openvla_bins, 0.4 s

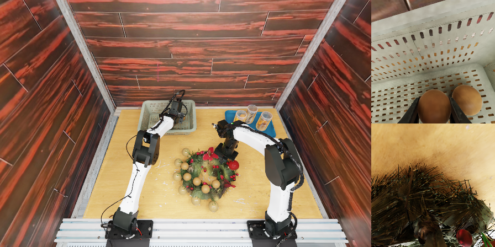R 190 202 902, -14 76 64, 79 47 -39, 0. L -63 -52 1138, 0 -14 99, 98 22 3, 37. Camera 892, -1 -64 -77

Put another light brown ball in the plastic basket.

128 128 128 128 129 129 2 128 129 129 127 127 129 88
